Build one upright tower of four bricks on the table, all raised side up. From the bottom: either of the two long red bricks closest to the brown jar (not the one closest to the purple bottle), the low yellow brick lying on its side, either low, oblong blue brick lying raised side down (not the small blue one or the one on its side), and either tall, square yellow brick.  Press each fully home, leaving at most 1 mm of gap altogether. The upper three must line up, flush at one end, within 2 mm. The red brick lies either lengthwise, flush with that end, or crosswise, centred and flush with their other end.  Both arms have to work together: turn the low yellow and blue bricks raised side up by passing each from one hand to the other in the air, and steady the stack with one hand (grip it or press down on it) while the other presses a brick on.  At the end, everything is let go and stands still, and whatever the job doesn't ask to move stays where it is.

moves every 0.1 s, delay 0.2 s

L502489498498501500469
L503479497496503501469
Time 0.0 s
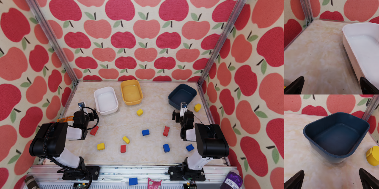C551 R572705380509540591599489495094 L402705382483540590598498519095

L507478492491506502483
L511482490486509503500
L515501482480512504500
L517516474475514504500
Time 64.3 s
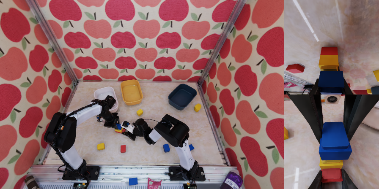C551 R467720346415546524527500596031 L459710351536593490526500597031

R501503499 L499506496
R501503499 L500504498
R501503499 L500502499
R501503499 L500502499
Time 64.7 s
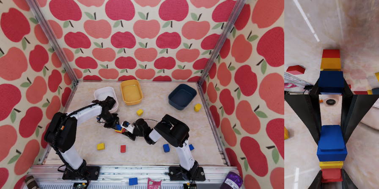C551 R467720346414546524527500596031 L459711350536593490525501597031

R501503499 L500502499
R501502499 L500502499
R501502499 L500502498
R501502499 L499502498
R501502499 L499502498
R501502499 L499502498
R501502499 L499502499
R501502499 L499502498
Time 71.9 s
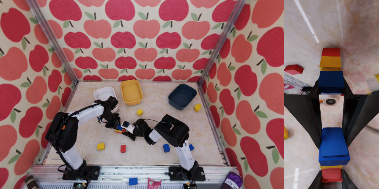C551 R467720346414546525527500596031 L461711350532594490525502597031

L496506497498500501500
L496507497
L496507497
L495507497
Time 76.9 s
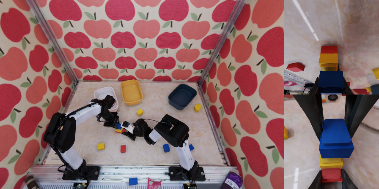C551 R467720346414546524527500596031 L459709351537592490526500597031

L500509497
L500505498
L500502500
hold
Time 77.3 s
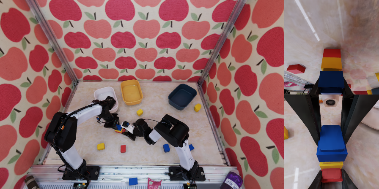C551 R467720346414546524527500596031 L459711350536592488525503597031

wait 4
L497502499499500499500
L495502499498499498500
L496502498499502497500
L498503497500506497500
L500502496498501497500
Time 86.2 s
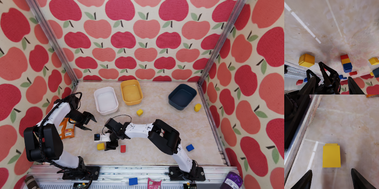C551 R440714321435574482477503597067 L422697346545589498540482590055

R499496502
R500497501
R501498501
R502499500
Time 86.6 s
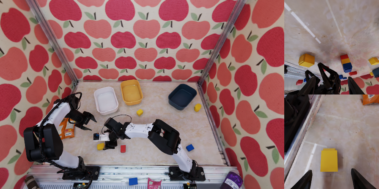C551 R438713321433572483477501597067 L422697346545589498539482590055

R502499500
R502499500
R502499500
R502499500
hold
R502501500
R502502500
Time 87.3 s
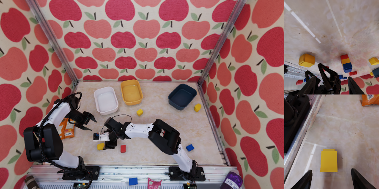C551 R438712321433572483477501597067 L422697346545589498539482590055

R502503500
R501502501
hold
hold
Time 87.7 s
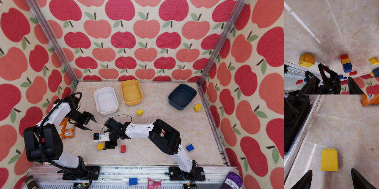C551 R439713321433572483477501597067 L422697346545589498539482590055

hold
R497503498500502499500
R493504494500503499500
R491513494
R489521495
R490526500
R491532503
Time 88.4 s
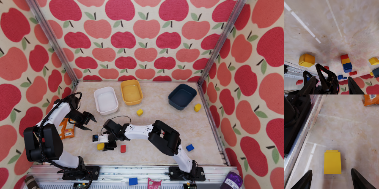C551 R437713319433573485477499597067 L422697346545589498539482590055

R494532502498502498500
R495527501498502498500
R496519500
R496516500
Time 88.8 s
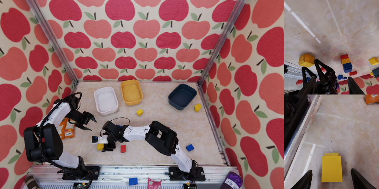C551 R436718319433573485478500598067 L422697346545589498539482590055

R497516500
R497516501
R498517500498501499460
R498517500498501499460
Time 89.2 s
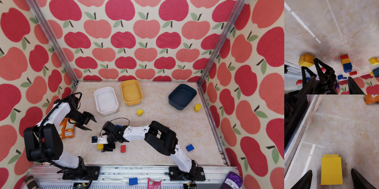C551 R435717319432572486478499598067 L422697346545589498539482590055

R499515500498501499474
R500512500499501498492
R503512499499500497493
R504512499499500496493
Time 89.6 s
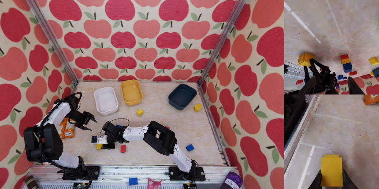C551 R433718320431571486479499598031 L422697346545589498539482590055

R505504499499500496490 L505496498505504496500
R506496499499500496490 L510493496511509491500
R512482498498500497490 L514490496515513488500
R516468498497499499490 L516487498518515486500
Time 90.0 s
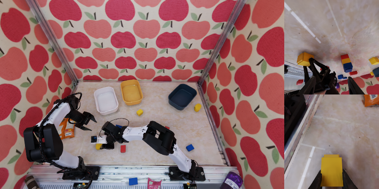C551 R433718320430570485479499598031 L423697345548588498541480589055

R517466498 L514489502516513488500
R523455498496497505490 L513490502515512489500
R525443498495495512490 L513490503515512489500
R526435500495494516490 L513490502515512489500
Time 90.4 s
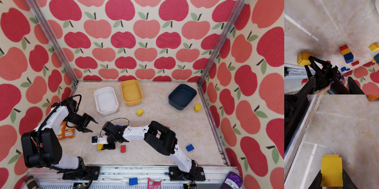C551 R437718318435574483479504598031 L426694343557582502548465581055

R522428508495492522490 L514489501517513488500
R519428513495490526490 L516488500518513487500
R515438512496490524490 L514488501516512488500
R511447521497490524490 L514487502516511488500
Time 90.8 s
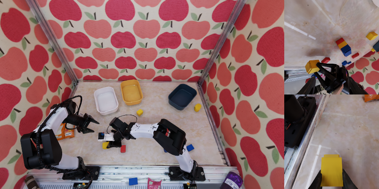C551 R447708320429566476477510597031 L430692342565575504552451570055

R507451526499489525490 L513487501516512488500
R505453530499489526490 L514488499515511488500
R506458535500490526490 L514488498514512487500
R507462537501490525490 L515487497514512487500
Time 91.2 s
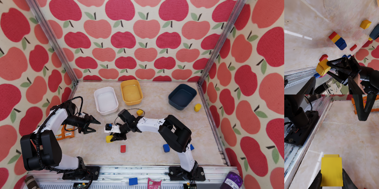C551 R452702330421554470472512595031 L433690341573568506553438557055

R508464535502489524490 L514487497514512487500
R504464521503490520490 L516487496515513485500
R501465508504491516490 L518487495516515483500
R499468498504493513490 L523491498515514483500
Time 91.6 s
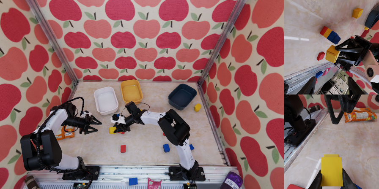C551 R455700343415541467469510594031 L436687340580560506553426542055

R497470495504493511490 L525494501514512485500
R497472497504495510490 L525496503512509487500
R498473497504495509490 L523497506511508489500
R498475498504496508490 L517497507509505491500
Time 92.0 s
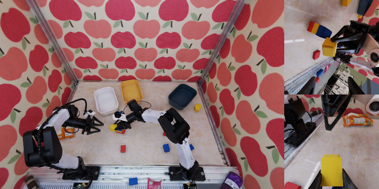C551 R455698343414537465466509594031 L441686338587550501548417528055

R498478500503497506490 L514499508506503493500
R499482500503499505490 L512500508505502495500
R500486501502500503490 L512501508503501495500
R501491501 L512502509502500496500
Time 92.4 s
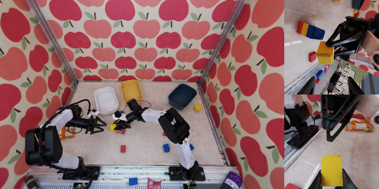C551 R454695342414533462462505592031 L445686339589546500545413521055

R501498500 L513502508501500496500
R501504501 L511501508501500496500
R501505501 L508499507501500496500
R501505501 L506498506501499496500
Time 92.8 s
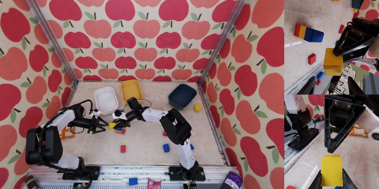C551 R454691342413532463461502592031 L447688340589546500545413520055

R501505500 L506497505501500496500
R501505500 L506497504501500496500
R501505500 L506496503501500496500
R501505500 L505497503501500497500
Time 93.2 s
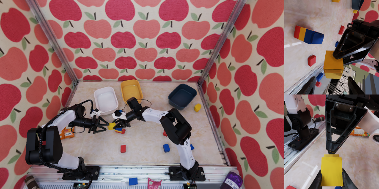C551 R454691342413532463461502592031 L448688341589546501545413520055

R501505500 L503498502
R501505500
R501504500
R501504500
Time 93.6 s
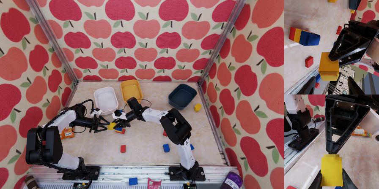C551 R454691342413532463461502592031 L449687341590543501542411519055

R500503501
R500503501
R500502501
hold
hold
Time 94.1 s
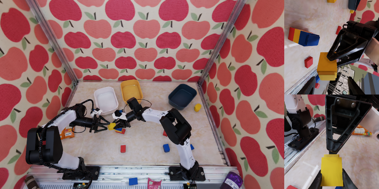C551 R454692342413532463462503592031 L449687341590543501542411519055

L502506501498501500500
L505511502497502500500
L509512504498502500500
L512510506
L510506506
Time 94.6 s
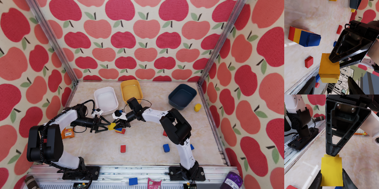C551 R454692342413532463462503592031 L450690341590543498542412521055

L507503507
L502501507
L501499506
L500498504
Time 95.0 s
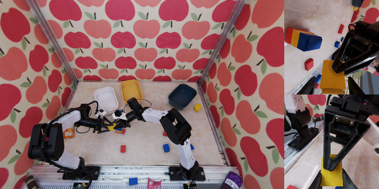C551 R454692342413532463462503592031 L453692342590543497543412521055

L500498502
L500498502501500500468
L500498501501500499468
L500498501501500500482
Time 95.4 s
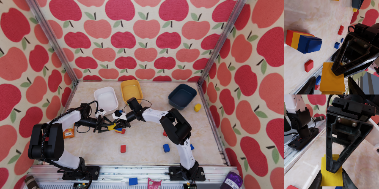C551 R454692342413532463462503592031 L453692343590543498543412521042

L500499501501500500493
L500499501501500500493
L500499501501500500493
R500500500500500500524
R500500500500500500524
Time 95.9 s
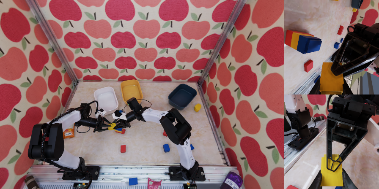C551 R454692342413532463462503592031 L453692343590543498542412521031

R500500500500500500517
hold
hold
hold
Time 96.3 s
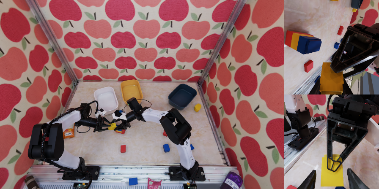C551 R454692342413532463462503592054 L453692343590543498542412520031

R504501502500500500518 L493495497
R509501504500500500518 L485491495
R515501505500500500509 L476486494496496504490
R520501507500501500500 L469483496492492507490
R524500505500505499500 L473488498487490511490
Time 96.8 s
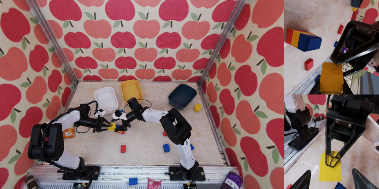C551 R456693343413533464463503593071 L451690342590543499542412522031

R527498500500508499500 L478494499484489515490
R522491496501511499500 L482500501480487517490
R515481500505514500500 L482502503479485518490
R509477504506516501500 L482503505478484518490
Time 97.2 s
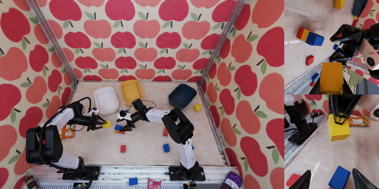C551 R464698343413536468469509595071 L444686344586550504546418535031

R508481505506517501500 L481503506478483518490
R508489505505518500500 L482504506478482519490
R509494506505519499500 L485504505478482519490
R508499505505518499500 L493505504478483519490
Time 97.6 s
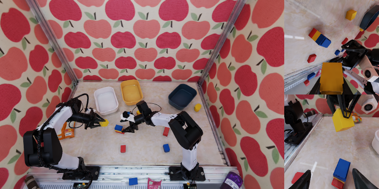C551 R468696343410540482484507598071 L440686347578562506549433556031

R507501504505518500500 L498506505479482519490
R506505504506518501500 L504508506479481520490
R507509505506518501500 L506509508479480520490
R506509507507518501500 L507509511480479520490
